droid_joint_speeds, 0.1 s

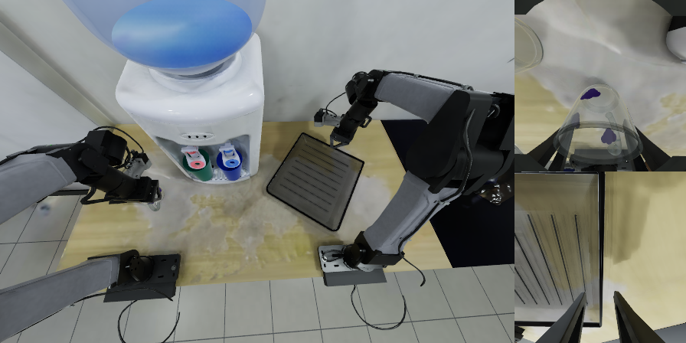R joints -5 120 96 -66 1 -60, 397 -342 61, -2 0 -100, 82 -57 -2, 40. L joints 4 78 45 -56 1 4, 205 327 57, 0 0 -100, 0 -100 0, 71. Camera 48 -3 563, 42 -5 -91, -5 -100 3

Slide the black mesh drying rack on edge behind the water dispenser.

[-0.01, 0.00, 0.01, -0.01, 0.00, -0.01, 0.56, 0.03, 0.02, 0.00, 0.01, 0.01, 0.02, 0.51]
